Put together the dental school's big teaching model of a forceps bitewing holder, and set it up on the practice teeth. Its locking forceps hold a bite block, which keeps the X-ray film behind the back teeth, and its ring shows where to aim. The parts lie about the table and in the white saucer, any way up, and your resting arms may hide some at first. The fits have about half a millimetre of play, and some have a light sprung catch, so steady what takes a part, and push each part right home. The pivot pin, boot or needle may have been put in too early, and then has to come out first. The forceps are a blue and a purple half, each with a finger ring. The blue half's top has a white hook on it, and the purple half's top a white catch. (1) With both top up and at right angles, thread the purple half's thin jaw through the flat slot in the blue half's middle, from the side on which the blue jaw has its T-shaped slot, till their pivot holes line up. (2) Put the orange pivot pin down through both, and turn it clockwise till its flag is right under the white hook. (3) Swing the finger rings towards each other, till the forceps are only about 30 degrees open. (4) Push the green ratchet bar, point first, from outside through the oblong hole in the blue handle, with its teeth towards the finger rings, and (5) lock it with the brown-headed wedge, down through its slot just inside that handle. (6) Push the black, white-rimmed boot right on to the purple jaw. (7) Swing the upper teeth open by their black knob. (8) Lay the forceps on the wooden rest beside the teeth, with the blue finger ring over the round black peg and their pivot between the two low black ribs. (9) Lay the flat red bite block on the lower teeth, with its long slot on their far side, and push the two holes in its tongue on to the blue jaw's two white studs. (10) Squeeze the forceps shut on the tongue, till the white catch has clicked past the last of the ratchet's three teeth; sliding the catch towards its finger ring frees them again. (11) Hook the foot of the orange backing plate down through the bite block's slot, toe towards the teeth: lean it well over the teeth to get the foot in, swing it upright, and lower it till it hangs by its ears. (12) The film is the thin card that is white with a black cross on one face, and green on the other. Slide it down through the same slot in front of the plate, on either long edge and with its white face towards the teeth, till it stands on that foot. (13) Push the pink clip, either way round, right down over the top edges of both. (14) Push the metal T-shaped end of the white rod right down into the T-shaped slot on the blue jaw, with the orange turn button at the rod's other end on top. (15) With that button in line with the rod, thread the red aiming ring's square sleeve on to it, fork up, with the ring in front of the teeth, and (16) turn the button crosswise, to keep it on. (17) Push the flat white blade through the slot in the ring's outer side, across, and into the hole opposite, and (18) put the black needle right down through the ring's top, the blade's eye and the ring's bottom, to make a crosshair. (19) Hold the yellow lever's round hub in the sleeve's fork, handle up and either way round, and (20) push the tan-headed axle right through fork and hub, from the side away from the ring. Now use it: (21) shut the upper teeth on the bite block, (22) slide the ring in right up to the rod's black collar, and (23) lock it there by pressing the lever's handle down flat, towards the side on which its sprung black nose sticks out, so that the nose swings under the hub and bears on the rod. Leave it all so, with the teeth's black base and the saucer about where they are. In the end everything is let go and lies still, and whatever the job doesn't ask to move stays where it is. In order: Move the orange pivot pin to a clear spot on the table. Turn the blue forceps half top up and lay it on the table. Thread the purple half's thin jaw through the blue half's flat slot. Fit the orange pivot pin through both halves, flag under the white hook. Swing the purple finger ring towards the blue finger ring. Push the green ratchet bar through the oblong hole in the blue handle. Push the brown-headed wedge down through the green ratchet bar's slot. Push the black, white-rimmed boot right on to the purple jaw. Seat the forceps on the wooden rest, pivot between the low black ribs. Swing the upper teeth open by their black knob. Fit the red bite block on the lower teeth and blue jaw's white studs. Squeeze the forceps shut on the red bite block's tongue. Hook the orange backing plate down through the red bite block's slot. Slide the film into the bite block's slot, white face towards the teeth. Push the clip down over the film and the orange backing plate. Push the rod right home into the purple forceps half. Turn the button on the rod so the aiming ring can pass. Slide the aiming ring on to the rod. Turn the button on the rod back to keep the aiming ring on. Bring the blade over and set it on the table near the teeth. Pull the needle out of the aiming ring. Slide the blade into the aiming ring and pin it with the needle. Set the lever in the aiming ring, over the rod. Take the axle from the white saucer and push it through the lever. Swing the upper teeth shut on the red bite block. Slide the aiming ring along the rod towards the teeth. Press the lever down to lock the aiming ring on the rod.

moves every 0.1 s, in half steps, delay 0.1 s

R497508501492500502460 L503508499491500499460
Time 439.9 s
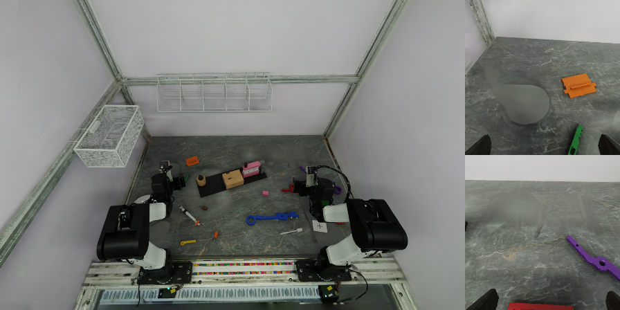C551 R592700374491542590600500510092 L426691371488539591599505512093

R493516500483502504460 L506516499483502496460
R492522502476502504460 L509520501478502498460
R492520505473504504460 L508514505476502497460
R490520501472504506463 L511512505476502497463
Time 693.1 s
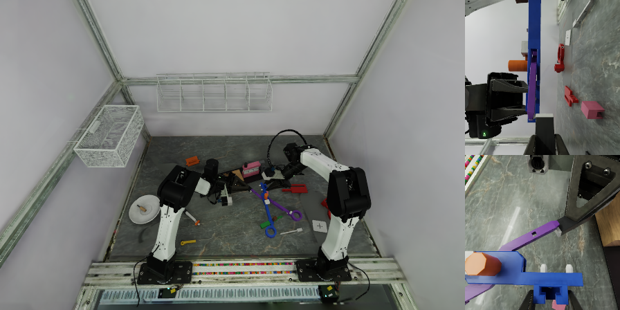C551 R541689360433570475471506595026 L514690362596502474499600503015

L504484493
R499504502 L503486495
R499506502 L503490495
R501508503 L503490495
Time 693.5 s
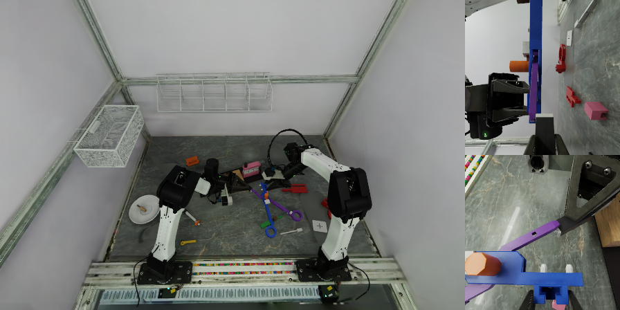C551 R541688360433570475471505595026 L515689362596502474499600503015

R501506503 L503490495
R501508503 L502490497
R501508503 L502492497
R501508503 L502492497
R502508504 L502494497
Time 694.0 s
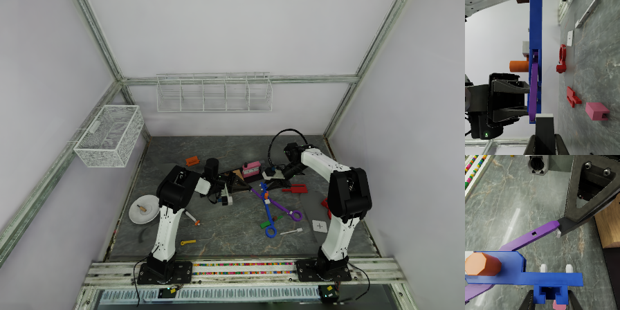C551 R541688360432569475471505595026 L515689362596502473499600503015

R502508504 L502494497
R502508504 L502494497
R501508503 L502494497
R502508504 L502494497
R502508504 L502494497
R502508504 L501494498
R501508503 L501494498
R501508503 L501494498
R502508504 L501496498
R502508504 L501496498
R502508504 L496496502
R501506503 L491496506
R501504503 L490496505
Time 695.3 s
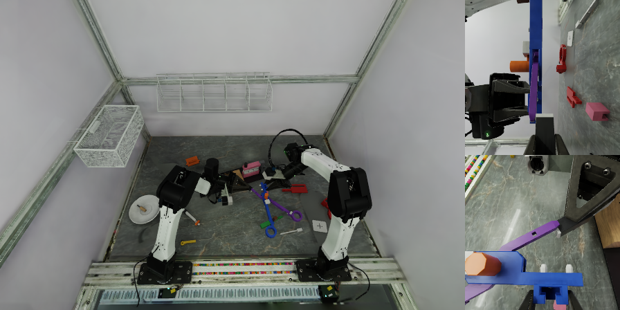C551 R541688360432569475471506596026 L515689362596502473499600503015

R501504503 L486496510
R501504503 L483494515
R501504503 L482494517
L482494517
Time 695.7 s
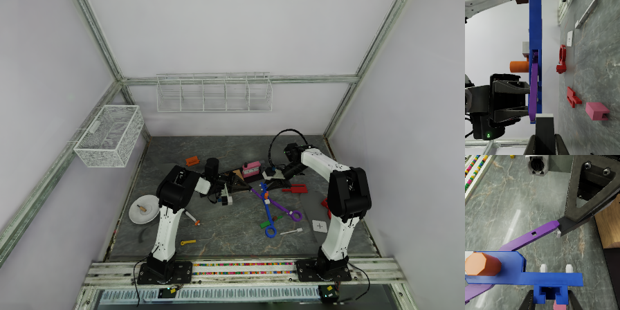C551 R541688360431568475471505596026 L514689362596502473499600504015

R503504499 L484496514
R504504498 L485496512
R504502498 L486494510
R504502498 L486494510
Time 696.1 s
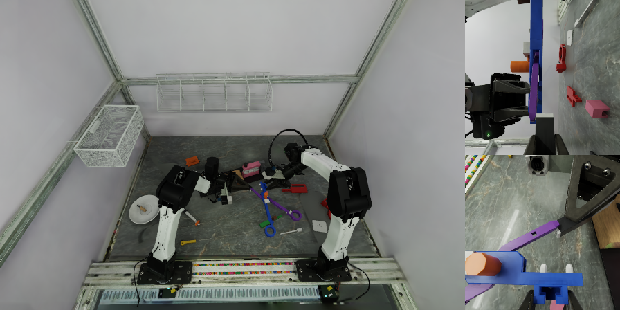C551 R541689361431568476471504596026 L514689363596502473499600504015

R504502498 L486494510
R504502498 L486494510
R504502498 L488496507
R506504499 L491496506
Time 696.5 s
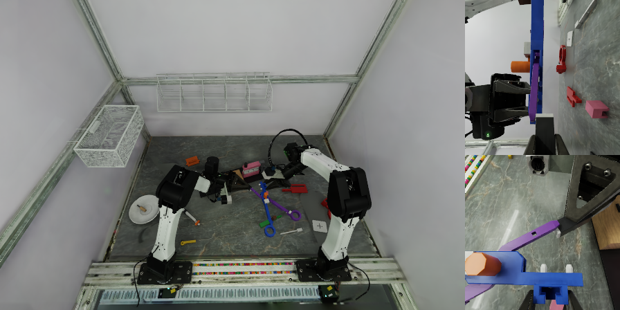C551 R541688361431568476471504596026 L514689363596502472499600503015

R507504497 L492496505
R507504497 L495498504
R505504496
R505504496
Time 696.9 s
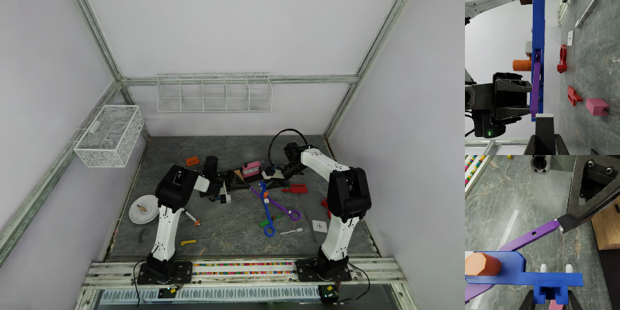C551 R541688361431568476471504596026 L513688364596501472500600504015

R505504496
R505504496 L501490498502500501490
R505504496 L501482498501502506490
R504502498 L501482498
R502504497 L501484498
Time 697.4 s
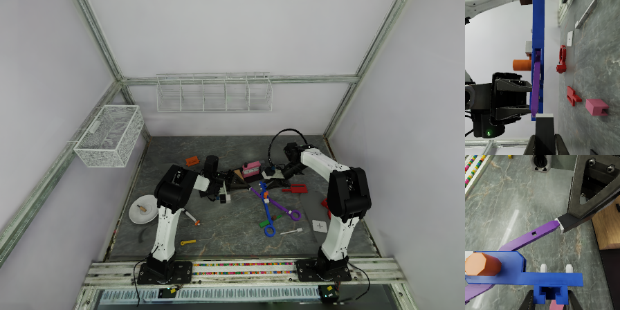C551 R541688361431568476471504596026 L513687364596503472498600503015

R503506495 L504490498
R503508495 L504492498504500500490
R505508496 L507492497
R503508495 L510492495
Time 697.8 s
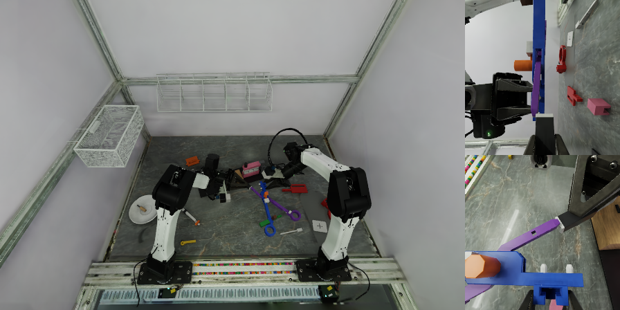C551 R541688361431568476471504596026 L513687364596503472497600503015

R503508495 L510494492
R502506497 L512496489
R488484500500502512490 L512510493
R471454505504502527490 L511548498486494510490
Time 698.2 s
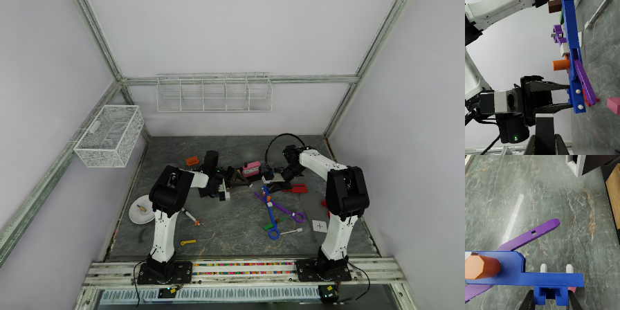C551 R545696360442577474471511595026 L513677362595501468504599515015

R466448504503502528490 L508568503479490515490
R466448502503502528490 L508570505478490516490
R468448501503502528490 L508572505478488516490
R470452502502502527490 L508572505478488516490
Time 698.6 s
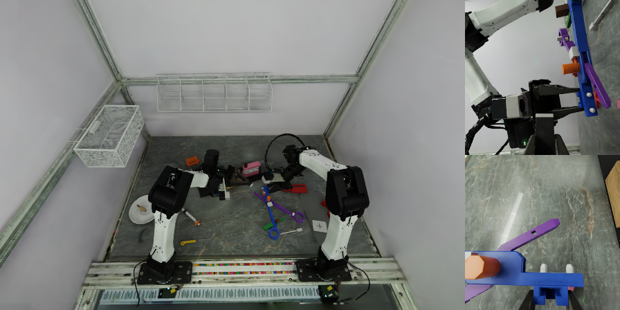C551 R545694360440576475471508595026 L513677361594500466505599514015

R474462500499502523490 L507570507479488515490
R478476500497502519490 L507564507481488514490
R484484499496500514490 L504550505485490512490
R489490498498500511490 L502524504493494507490
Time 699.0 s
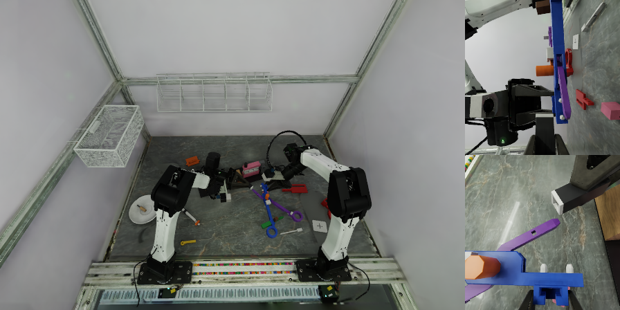C551 R542690360434572476471505596026 L514685362595503470499600506015

R494494498 L501506503
R494496498 L501504503
R494496498
R494496498
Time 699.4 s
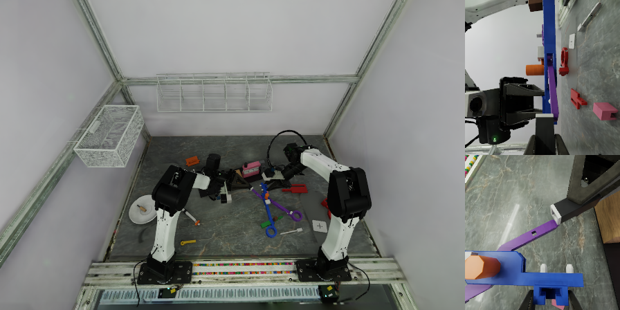C551 R542690361434572476471505596026 L514685362595503470499600506015

R494496498
R494496498
R494496498
R494496498
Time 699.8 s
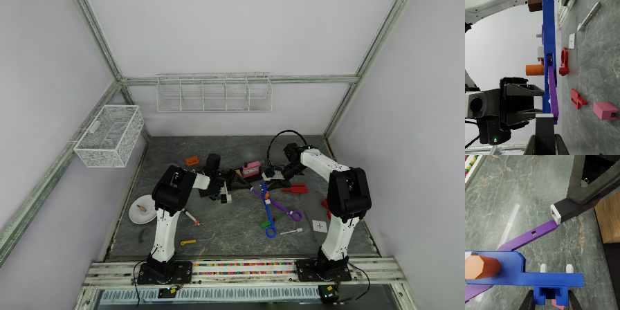C551 R542690361434572476471505596026 L514685362595503470499600506015

R494496498
R494496498
R496496500
R499482471496494502490 L498486503499498502490
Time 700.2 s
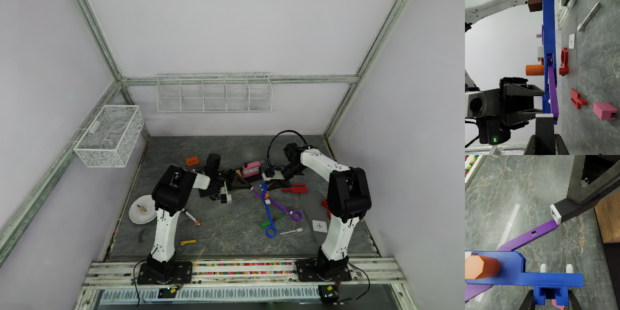C551 R542690361434571476471505595026 L514685362595503470499600506015

R502468444496486500490 L495472504499496502490
R505460425494482498490 L492462505
R510444407498478496490 L478440483504486500490
R519450396503474485490 L463410457511480498490
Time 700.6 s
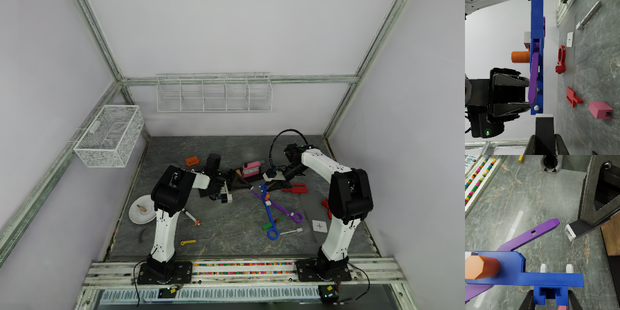C551 R540682354430565472465503594026 L514686362596507474493600500015

R527468399502474475490 L458404433515476491490
R532482406501476472490 L462408433520474484490
R536496421501478469490 L468432442516474482490
R538514444499484468490 L489446448514480483490
